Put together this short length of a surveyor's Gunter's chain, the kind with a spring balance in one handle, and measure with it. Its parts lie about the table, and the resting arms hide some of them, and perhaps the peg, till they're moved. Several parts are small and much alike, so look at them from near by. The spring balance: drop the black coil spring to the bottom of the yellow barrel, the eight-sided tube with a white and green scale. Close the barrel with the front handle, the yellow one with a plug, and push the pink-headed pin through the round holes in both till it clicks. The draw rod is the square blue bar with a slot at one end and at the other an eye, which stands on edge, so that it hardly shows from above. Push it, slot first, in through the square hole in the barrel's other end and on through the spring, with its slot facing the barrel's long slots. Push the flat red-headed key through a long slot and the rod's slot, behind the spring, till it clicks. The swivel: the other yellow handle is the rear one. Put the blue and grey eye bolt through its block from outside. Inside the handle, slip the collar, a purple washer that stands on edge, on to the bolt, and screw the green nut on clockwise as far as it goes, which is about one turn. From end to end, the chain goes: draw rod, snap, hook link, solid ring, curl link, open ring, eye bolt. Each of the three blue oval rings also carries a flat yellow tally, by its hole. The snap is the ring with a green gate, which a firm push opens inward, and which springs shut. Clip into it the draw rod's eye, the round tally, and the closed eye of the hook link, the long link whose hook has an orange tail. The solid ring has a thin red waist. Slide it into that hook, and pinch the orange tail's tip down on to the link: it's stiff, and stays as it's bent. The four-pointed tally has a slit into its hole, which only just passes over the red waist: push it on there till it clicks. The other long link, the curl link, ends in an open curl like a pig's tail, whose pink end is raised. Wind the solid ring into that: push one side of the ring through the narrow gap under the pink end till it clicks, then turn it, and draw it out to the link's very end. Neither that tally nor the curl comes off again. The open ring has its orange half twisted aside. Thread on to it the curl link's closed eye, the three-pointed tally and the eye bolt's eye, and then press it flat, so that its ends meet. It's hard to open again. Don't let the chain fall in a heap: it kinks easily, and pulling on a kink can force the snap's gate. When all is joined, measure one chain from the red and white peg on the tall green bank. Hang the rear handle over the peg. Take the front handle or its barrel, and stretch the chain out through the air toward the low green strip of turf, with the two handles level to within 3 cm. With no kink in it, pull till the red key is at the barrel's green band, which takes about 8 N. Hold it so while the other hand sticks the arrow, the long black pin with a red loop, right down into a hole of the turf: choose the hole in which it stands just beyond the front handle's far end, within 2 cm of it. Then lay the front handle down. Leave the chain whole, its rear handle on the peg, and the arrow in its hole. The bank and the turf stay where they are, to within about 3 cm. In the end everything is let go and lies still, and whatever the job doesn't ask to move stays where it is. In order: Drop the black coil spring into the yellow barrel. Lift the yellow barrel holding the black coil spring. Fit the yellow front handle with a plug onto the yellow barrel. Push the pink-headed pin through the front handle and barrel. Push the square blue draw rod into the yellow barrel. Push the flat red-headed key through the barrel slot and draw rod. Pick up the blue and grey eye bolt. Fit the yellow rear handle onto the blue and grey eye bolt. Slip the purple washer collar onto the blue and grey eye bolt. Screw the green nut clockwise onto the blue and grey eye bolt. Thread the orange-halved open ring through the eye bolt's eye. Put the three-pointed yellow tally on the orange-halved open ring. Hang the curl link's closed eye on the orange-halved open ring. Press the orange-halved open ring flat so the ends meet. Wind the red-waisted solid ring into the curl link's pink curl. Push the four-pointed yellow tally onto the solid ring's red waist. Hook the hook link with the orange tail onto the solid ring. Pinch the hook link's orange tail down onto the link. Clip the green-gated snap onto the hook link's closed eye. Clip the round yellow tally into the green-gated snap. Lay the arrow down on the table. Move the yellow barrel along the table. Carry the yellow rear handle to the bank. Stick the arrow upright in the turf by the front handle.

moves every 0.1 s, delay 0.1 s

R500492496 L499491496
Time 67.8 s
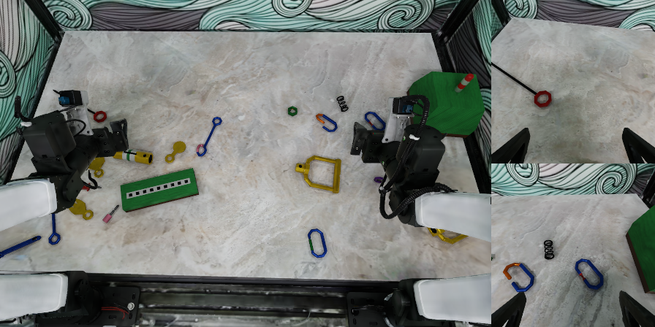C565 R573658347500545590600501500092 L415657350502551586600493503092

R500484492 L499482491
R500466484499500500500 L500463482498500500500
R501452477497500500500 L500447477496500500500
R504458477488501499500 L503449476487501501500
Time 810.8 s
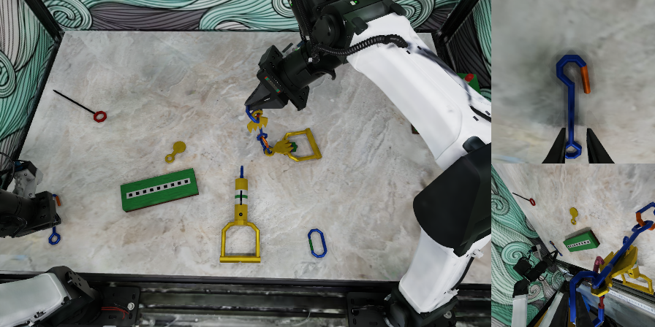C565 R500622337430571495566563460006 L390673296501600507595497530020

L497504501
L498503500
L498503499498501502500
L499503499498501502500
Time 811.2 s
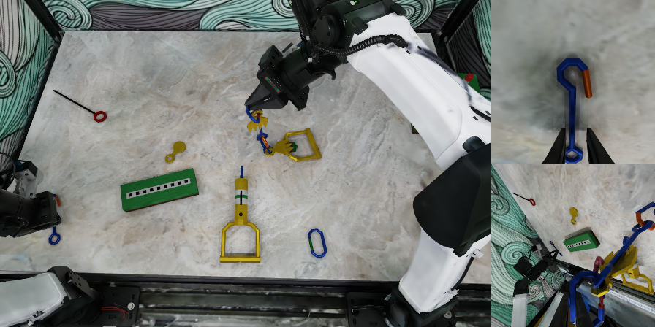C565 R500622337430571495566563460006 L389674296500600508595497530020

L499503499498501502500
L498502499498501502500
L498502500498501502500
L498502500498501502500
L498502500498501502500
L498502500498501502500
L498502500498501502500
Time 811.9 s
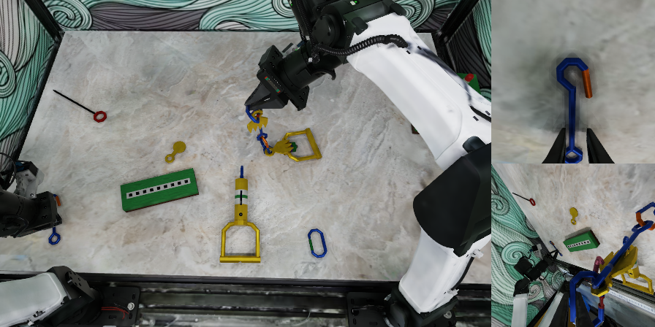C565 R500622337430571495566563460006 L389674296500600507595498530020

L498502499
hold
hold
hold
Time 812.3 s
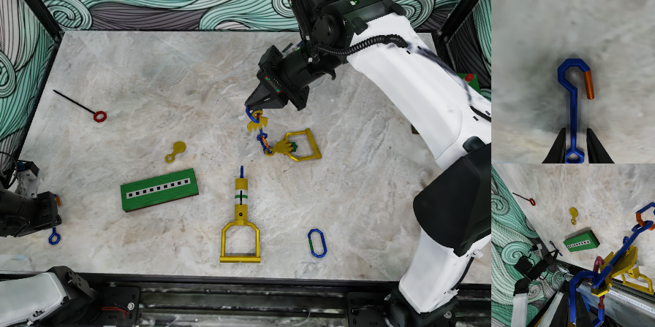C565 R500622337430571495566563460006 L389674296499600506596499529020

hold
hold
L501500500499500500480
L501500500500500500480
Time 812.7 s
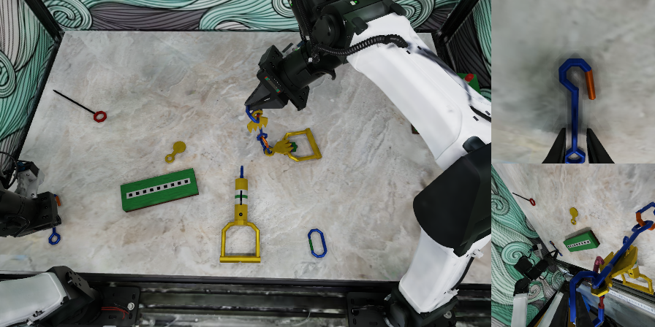C565 R500622337430571495566563460006 L389675296498600506596500529006

L501500500500500500493
L500500500500500499495
L501500500500500499495
L501500500500500499495
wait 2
L500489500
L501479501
L507472513502501497495
L514469526506502496495
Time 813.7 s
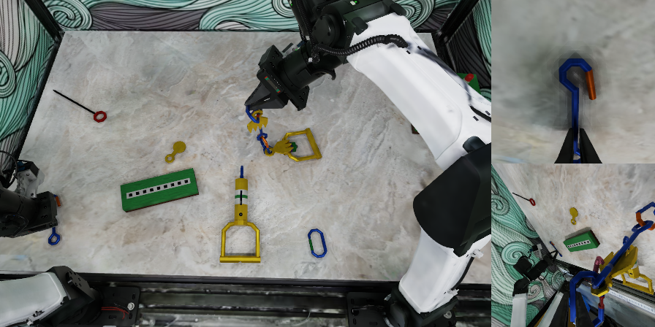C565 R500622337430571495566563460006 L389672296499600504596500529006

L520473531507502494495
L527477532507501491495
R500500499 L530478531506500489495
L531480531506500488495
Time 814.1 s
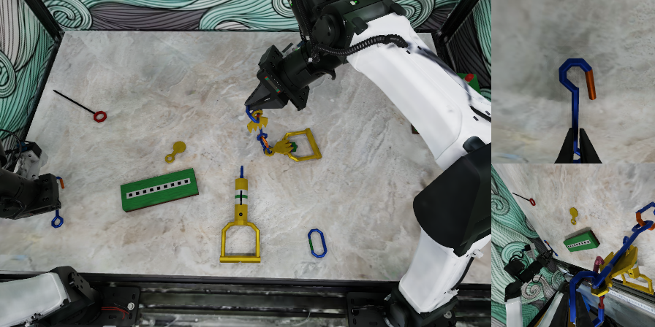C565 R500622337430571495566563459006 L395665306504599510597494524006

R499500499500499500496 L534481531505500487495
R499500499501498500496 L536481530505501486495
R499500498 L537480528504501486495
R499501498502497500496 L539479526504501486495
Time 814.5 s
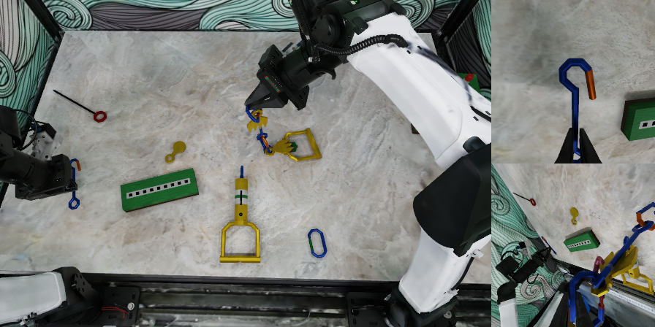C565 R500622337430571496566563460006 L405661314515598513596483520006

R499502497502497500496 L541478525503500486495
R499502497502496500496 L540479523502500486495
R499502496502496500496 L542479521501500485495
R498502496503496500496 L543478518501501485495
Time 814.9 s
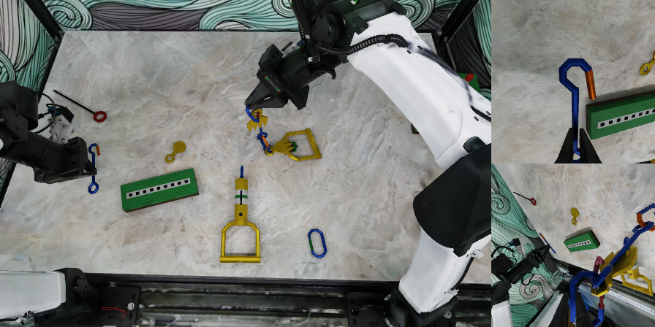C565 R500622337430571496567564462006 L417657321525596513595473517006

R498503496503496499496 L543478516500501486495
R498503495503496499496 L545477514500502485495
R498503495503495499496 L545476513499502485495
R498503495503495499496 L544477511498501485495
